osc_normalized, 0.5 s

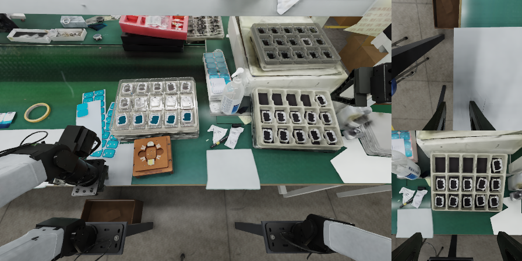R 279 -351 303, 45 1 -89, 0 -100 -1, 92. L 153 301 14, -2 0 -100, 100 4 -2, 31. Camera 51 4 568, 48 -1 -88, -1 -100 1

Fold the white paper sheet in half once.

[0.000, 0.000, 0.000, 0.000, 0.000, 0.000, -1.00, 0.020, 0.000, 0.087, -0.001, -0.029, 0.006, 1.00]
